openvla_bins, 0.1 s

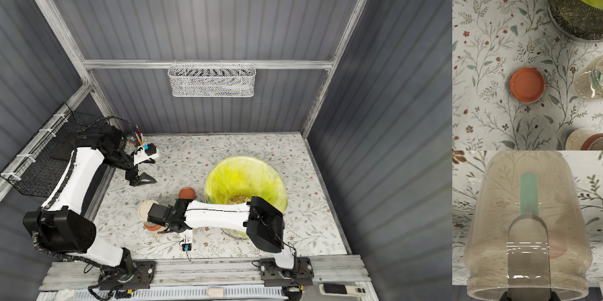R -154 259 780, -5 17 98, -99 8 -7, 25. L -290 81 753, 62 37 69, 27 72 -63, 94. Camera 883, 0 -65 -76

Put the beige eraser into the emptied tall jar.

128 128 128 127 128 128 28 128 128 128 128 128 128 255
